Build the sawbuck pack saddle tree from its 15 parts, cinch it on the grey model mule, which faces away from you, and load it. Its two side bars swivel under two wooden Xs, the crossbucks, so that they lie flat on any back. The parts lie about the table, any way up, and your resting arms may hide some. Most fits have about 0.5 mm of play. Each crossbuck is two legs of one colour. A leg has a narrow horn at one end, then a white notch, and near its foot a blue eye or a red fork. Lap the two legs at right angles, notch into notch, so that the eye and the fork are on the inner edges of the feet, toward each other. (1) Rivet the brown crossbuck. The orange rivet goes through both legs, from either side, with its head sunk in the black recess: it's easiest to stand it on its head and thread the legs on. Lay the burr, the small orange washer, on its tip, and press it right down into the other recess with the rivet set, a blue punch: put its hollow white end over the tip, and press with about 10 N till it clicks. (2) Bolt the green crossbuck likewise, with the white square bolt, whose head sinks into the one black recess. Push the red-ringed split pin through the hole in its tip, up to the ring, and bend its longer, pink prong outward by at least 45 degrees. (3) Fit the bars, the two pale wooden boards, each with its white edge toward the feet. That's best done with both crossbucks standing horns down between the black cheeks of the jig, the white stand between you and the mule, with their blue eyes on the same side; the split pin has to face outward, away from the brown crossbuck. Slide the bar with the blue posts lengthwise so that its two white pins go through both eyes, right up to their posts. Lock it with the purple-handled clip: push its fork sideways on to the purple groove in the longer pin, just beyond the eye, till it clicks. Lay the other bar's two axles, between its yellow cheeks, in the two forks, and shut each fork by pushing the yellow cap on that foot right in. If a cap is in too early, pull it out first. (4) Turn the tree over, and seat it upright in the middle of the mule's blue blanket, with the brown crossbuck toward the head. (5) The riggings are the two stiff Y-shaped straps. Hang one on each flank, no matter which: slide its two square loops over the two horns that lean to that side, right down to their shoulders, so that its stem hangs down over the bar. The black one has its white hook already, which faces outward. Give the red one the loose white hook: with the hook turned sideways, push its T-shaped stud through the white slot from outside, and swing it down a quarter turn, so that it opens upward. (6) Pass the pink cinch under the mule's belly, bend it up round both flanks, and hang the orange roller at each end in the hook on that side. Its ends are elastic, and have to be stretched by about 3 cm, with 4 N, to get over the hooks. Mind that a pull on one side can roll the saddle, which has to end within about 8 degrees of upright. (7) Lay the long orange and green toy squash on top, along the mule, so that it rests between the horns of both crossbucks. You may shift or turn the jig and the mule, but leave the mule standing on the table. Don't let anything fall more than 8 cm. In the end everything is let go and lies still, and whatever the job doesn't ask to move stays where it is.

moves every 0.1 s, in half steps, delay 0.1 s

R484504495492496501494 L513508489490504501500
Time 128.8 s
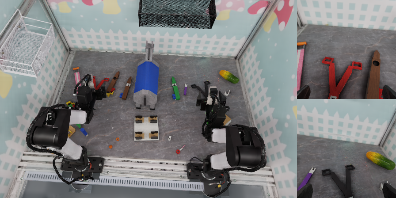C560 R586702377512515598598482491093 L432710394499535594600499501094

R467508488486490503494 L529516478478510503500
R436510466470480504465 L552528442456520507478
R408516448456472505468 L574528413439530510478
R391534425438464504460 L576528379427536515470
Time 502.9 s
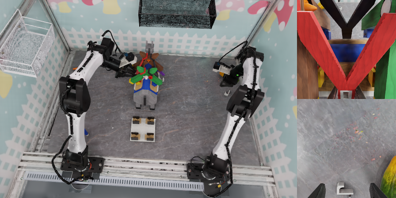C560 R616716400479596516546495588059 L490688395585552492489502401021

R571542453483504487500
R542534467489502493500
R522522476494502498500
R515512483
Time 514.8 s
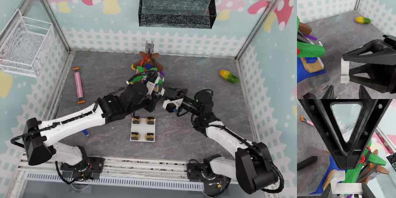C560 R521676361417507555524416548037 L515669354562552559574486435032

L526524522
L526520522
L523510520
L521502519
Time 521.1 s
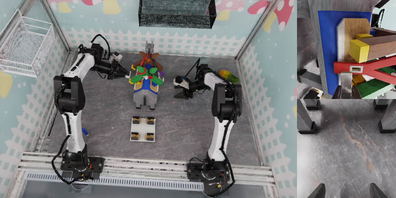C560 R545726389423564507509500600059 L480690396593537492537407496013

L501490488
L500496494
hold
hold
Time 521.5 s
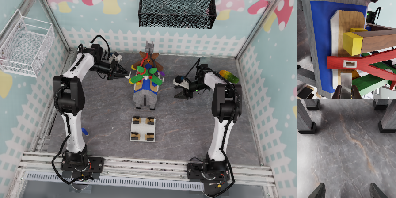C560 R545726389423564507509500600059 L480688394593535491535406499013

hold
hold
hold
L506500502
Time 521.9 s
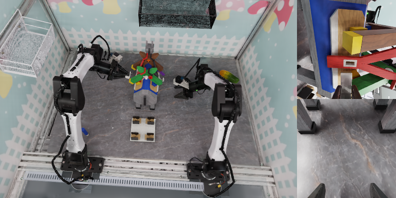C560 R545726389423564507509500600059 L480688394593535490535406498013

L512500499504500500490
L516500499
L520504497
L522508499502498500490
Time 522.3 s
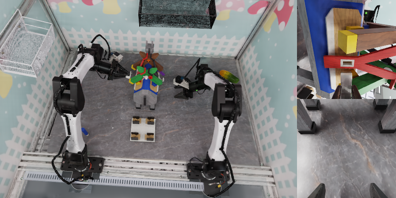C560 R545726389423564507509500600059 L481687393593535491534406496013

L516512501
L516512501
L516510503
L512510503
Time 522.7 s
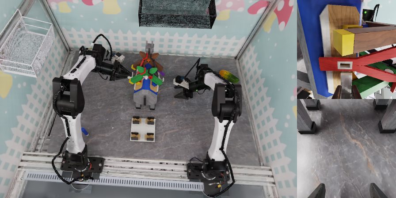C560 R545726389423564507509500600059 L484688392594534492534406496013

L508508503
L504508506
L502510504
L502510504
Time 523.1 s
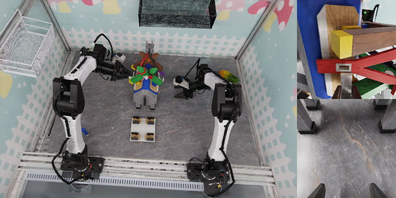C560 R545726389423564507509500600059 L485688392594534492534406495013

L502510502
L502510502
L502508500
L502504500
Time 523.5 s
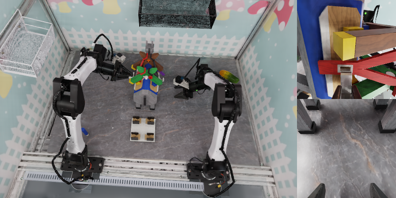C560 R545726389424564507509500600059 L485688393594534492534406496013

L500504500
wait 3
L500504502502502502490
L500506504
L500504504
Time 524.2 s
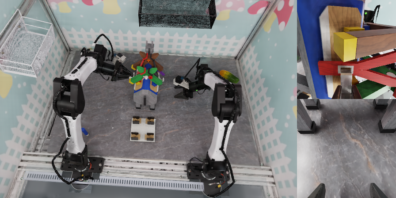C560 R545726389424564507509500600059 L485689392594534492534406496013

L502504506
L502504506
L503502508
L503502508
L503502508
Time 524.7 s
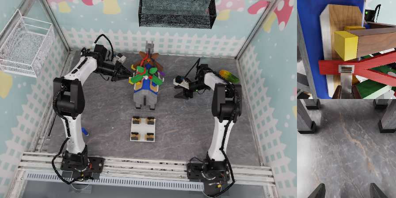C560 R545726389424564507509500600059 L485688392593535492534406496013

L502506506
L500512502
L500514502
L500512502
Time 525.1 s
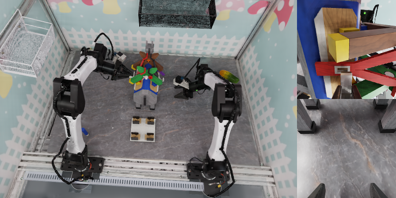C560 R545726389424564507509500600059 L485688393593535492534406494013

L500508502
hold
hold
hold
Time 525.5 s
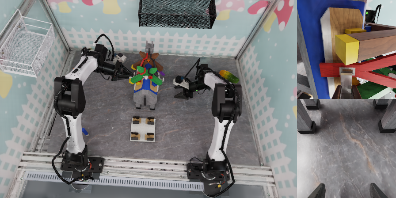C560 R545726389424564507509500600059 L485689393593535491535406495013

L502498500502504500490
L504498500502506500490
L508500497
L510506493
L507506491
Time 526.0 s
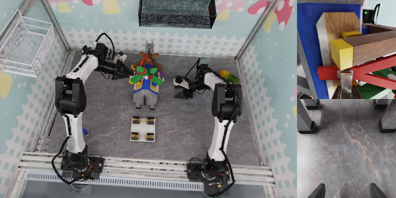C560 R545726389424564507509500600059 L486689394593535490534406492013

L508506493
L507506491
L507506491
L507506491
L507506491
L505504492
L505506492
L505506492
L503506492
L503506492
L501506490
L501506490
L501506488
L501506488
L501506488
L501506488
L501506488
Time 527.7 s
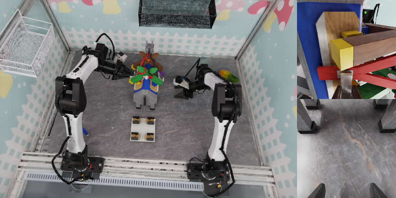C560 R545726389424564507509500600059 L486689394593534490534406492013

L501506488
L501506488
L501506488
L501506488
L497502492
L492498497498500504490
L490498499
L488496499
L492496503
L496498504
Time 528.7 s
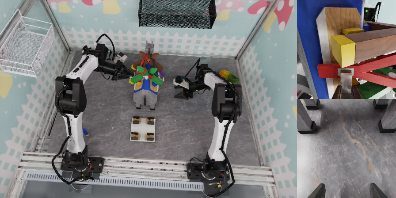C560 R545726389424564507509500600059 L486689393593535489535406493013

L496500506
L494498506
L494498506
L494500504
L494498504
L494500506
L494498504
L496498504
L496498504
L496498504
L496498504
hold
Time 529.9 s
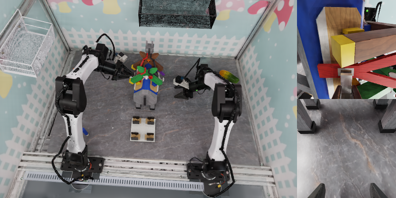C560 R545726389424564507509500600059 L486689393593536489535407493013

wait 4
L500502500
L502502500
L504504500
L506504500
L508506499
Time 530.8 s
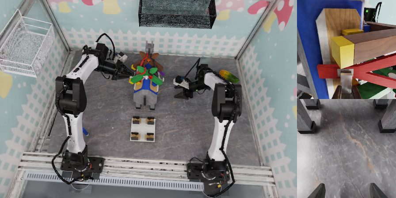C560 R545726389424564507509500600059 L486689393593536489535407493013

L506506498
L504506498
L504506498
L504506496
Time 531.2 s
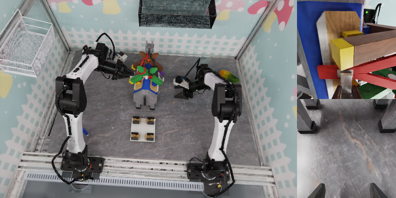C560 R545726389424564507509500600059 L486689394593536490535407493013

L502506496
L502506496
L502506496
L502504498
hold
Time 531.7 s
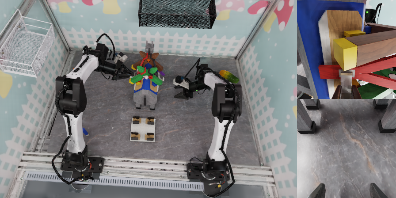C560 R545726389424564507509500600059 L486689394593535490535406494013

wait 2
L504502498
L504502498
L508504495
L512504495
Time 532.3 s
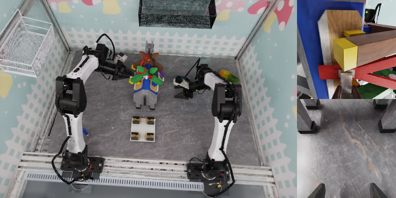C560 R545726389424564507509500600059 L486689394593535490534406494013

L514506495
L516506495
L516506495
L516506495504502504490
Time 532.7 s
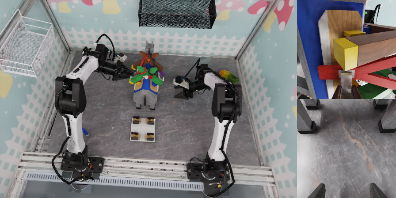C560 R545726389424564507509500600059 L486689394594534490533406495013

L514506495502502506490
hold
hold
hold
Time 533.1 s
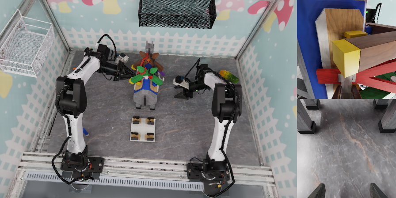C560 R545726389424564507509500600059 L488690393593534490534406494013

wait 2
L502502498510504503490
L502502500518508501490
L502504500536514500490
L500506500548518499490
